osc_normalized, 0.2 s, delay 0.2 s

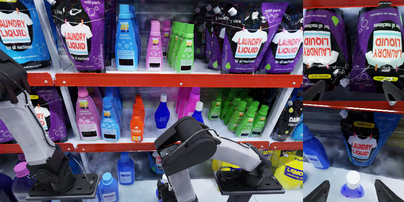R 103 -52 -118, 93 19 -32, 21 -98 1, 76. L 110 588 225, 83 -1 -56, 2 100 0, 92. Camera -326 40 519, 87 -3 -49, -3 -100 1

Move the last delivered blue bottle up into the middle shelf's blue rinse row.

[-0.001, -0.001, -0.003, 0.003, 0.001, -0.002, -0.65, 0.000, 0.000, 0.000, 0.000, 0.000, 0.000, -1.00]
